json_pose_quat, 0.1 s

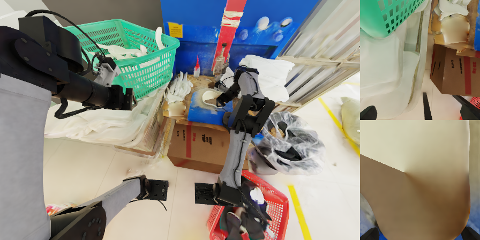R 525 -258 39, 17 17 -97, 66 -75 -1, 91. L 274 218 311, 49 0 -87, 0 -100 0, 92. Camera 47 -17 583, 51 7 -86, 6 -100 -4
{"right": {"position": [0.525, -0.258, 0.039], "rotation": [0.049, -0.928, -0.352, -0.111], "gripper": 0.091}, "left": {"position": [0.274, 0.218, 0.311], "rotation": [0.002, 0.968, 0.000, 0.251], "gripper": 0.092}}

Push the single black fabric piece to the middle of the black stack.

{"right": {"position": [0.505, -0.261, 0.058], "rotation": [0.060, -0.931, -0.335, -0.132], "gripper": 0.092}, "left": {"rotation": [0.002, 0.968, -0.001, 0.251]}}
